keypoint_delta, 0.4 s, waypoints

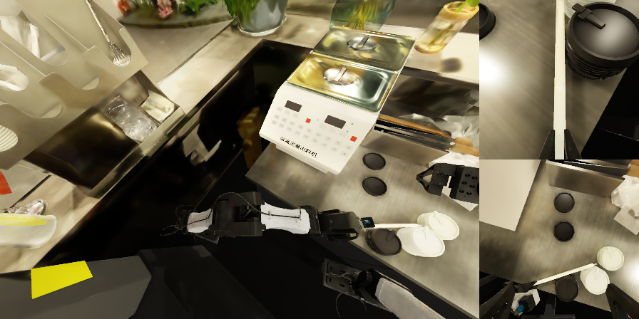R 425 410 118, 15 88 44, 95 -1 -31, 94. L 301 698 47, 71 71 0, 0 0 -100, 10. Camera 729, -13 88 46, 99 15 0

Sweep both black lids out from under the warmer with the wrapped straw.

R500500500496500501504500499 L502473524497486451511486429
